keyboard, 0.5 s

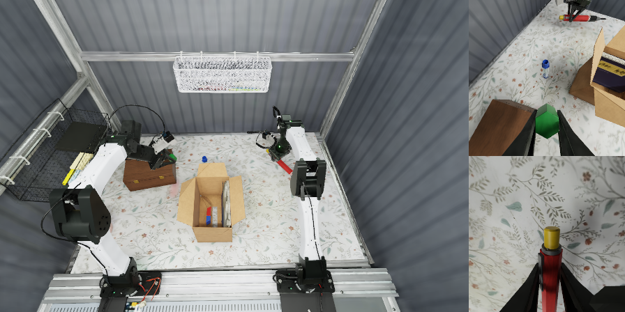R 206 810 654, -13 98 15, 77 0 64, 29. L -254 675 541, 62 71 34, 48 0 -87, 26. Camera 877, 0 77 64, 100 0 0

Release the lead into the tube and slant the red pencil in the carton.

R> a77 r94 s16 i15 q5 j18 x29 L> x26
